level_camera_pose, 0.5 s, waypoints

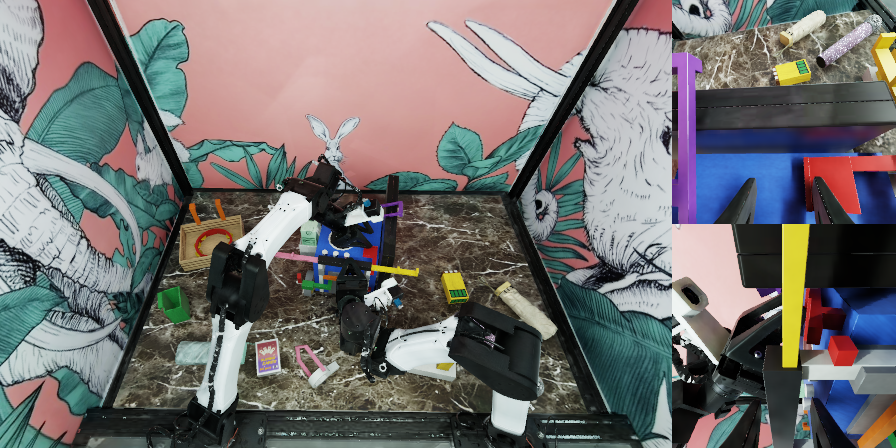R 37 697 437, -2 0 100, 0 100 0, 35. L 85 702 529, 78 62 -7, -15 7 -99, 40. Camera 888, 0 77 63, 100 -1 0
R509674359498500600500600500035 L521676382578562493485507401040

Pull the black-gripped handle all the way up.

R509668359498500600500600500000 L521676382578562492485506401040
